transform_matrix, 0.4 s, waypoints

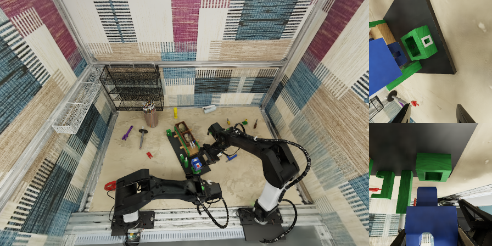R 245 -32 111, -28 67 -69, -91 -41 -4, 52. L 162 29 80, 64 11 -76, -77 11 -63, 51. Camera -111 61 889, 62 -2 -78, -3 -100 0
right matrix: 0.311 -0.909 -0.276 0.245 -0.616 -0.414 0.670 -0.032 -0.724 -0.039 -0.689 0.111; gripper: 0.052
left matrix: -0.007 -0.766 0.643 0.162 -0.988 0.105 0.114 0.029 -0.155 -0.635 -0.757 0.080; gripper: 0.051

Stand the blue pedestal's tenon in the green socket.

right matrix: 0.289 -0.912 -0.291 0.241 -0.629 -0.410 0.660 -0.034 -0.722 -0.008 -0.692 0.097; gripper: 0.012
left matrix: -0.004 -0.765 0.644 0.162 -0.988 0.101 0.115 0.029 -0.153 -0.636 -0.757 0.079; gripper: 0.050
